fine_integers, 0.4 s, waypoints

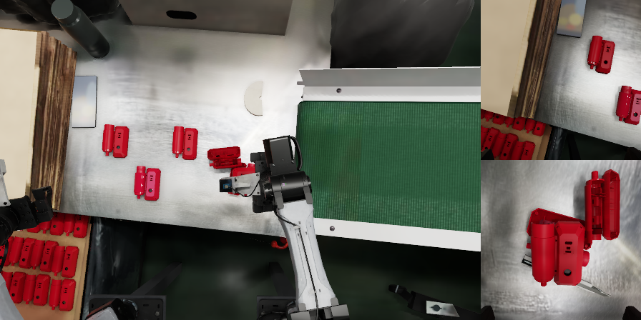R 351 -121 139, 11 30 -95, 99 5 13, 94. L 308 368 294, 49 9 -87, 17 -98 -1, 94. Camera 286 -92 1083, 12 1 -99, 0 -100 -1
35082,-12139,13903,-20352,-21752,-4451,9388,30807,36810,29372,-29743,-2594,-7955,9398

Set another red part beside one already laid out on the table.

35946,-10936,6680,-20270,-21420,-4525,9421,30801,36816,29381,-29727,-2588,-7970,9428
